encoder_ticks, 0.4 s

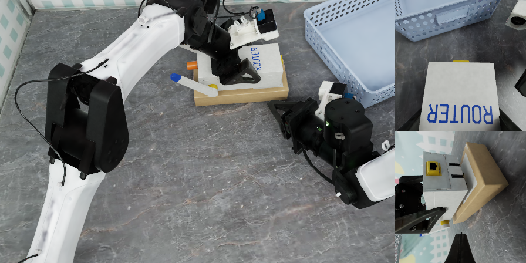R joints 26 115 36 61 -13 81, 401 -70 67, 74 60 -31, -17 -27 -95, 0. L joints -25 146 133 -51 35 52, 492 -22 87, 9 -66 -74, -99 -12 -2, 72. Camera -1 5 713, 47 11 -88, 6 -99 -9
2346,3355,2458,2744,1900,2969,0,1766,3714,3559,1469,2444,2642,72

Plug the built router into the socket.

2346,3355,2458,2744,1900,2969,0,1766,3724,3539,1487,2443,2643,32
